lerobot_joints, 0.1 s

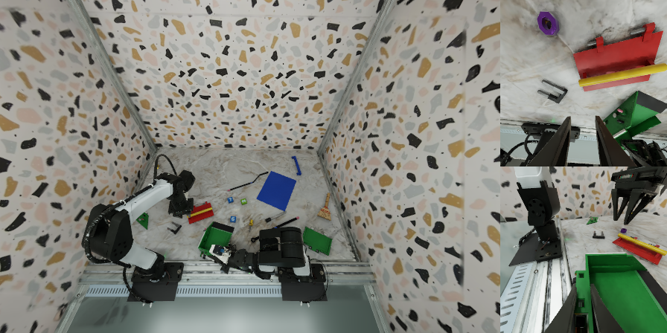R joints 86 111 18 78 11 3, 61 84 49, 27 93 -26, 96 -28 0, 18. L joints -20 88 62 -70 2 -29, 218 221 86, -10 -1 -99, 18 -98 -1, 34. Camera -133 -52 872, 64 -3 -76, 0 -100 4
{"right_j1.pos": 86.1, "right_j2.pos": 111.0, "right_j3.pos": 17.6, "right_j4.pos": 78.3, "right_j5.pos": 11.3, "right_j6.pos": 3.3, "right_grip.pos": 19, "left_j1.pos": -19.9, "left_j2.pos": 87.9, "left_j3.pos": 61.8, "left_j4.pos": -69.6, "left_j5.pos": 2.3, "left_j6.pos": -29.2, "left_grip.pos": 37}

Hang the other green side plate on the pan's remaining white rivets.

{"right_j1.pos": 86.1, "right_j2.pos": 111.0, "right_j3.pos": 17.6, "right_j4.pos": 78.3, "right_j5.pos": 11.3, "right_j6.pos": 3.3, "right_grip.pos": 0, "left_j1.pos": -13.0, "left_j2.pos": 85.3, "left_j3.pos": 58.3, "left_j4.pos": -65.4, "left_j5.pos": -0.1, "left_j6.pos": -29.2, "left_grip.pos": 37}
